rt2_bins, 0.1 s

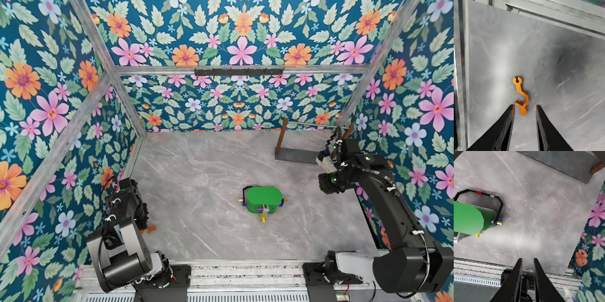R 254 -295 205, 25 5 -97, 19 -98 0, 18. L 179 427 52, -3 19 -98, 98 20 0, 32. Camera -114 71 888, 63 0 -78, -2 -100 -1

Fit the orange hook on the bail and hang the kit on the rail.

0 128 128 128 128 128 128 207 126 129 128 129 128 133 166
